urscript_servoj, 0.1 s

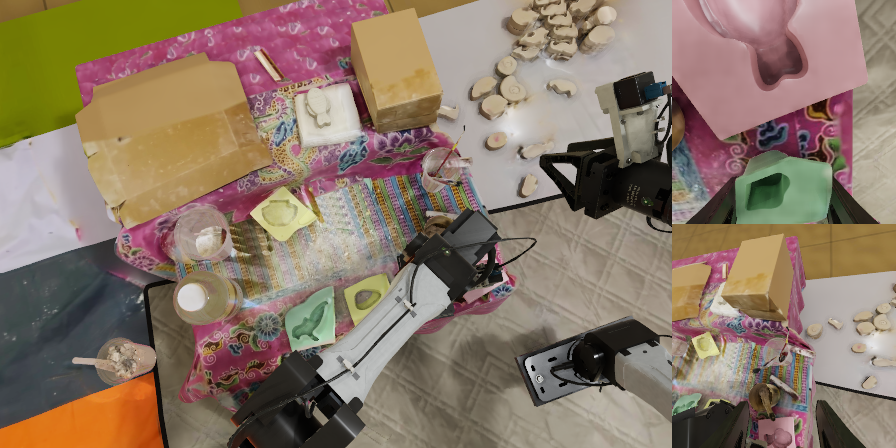R joints -2 54 63 -51 -17 5, 274 -282 272, 71 26 -65, 11 -96 -26, 48. L joints -64 135 109 -61 3 35, 192 -107 19, -3 -8 -100, -98 18 1, 59. Camera 144 60 843, 24 -8 -97, -32 -95 0
servoj([-0.0324, 0.9476, 1.0940, -0.8945, -0.2906, 0.0956]) # right
rq_move(122) # right
servoj([-1.1222, 2.3549, 1.9106, -1.0647, 0.0581, 0.6172]) # left
rq_move(91) # left

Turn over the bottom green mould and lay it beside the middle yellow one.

rq_move(121) # right
servoj([-1.1222, 2.3549, 1.9096, -1.0637, 0.0579, 0.6211]) # left
rq_move(98) # left
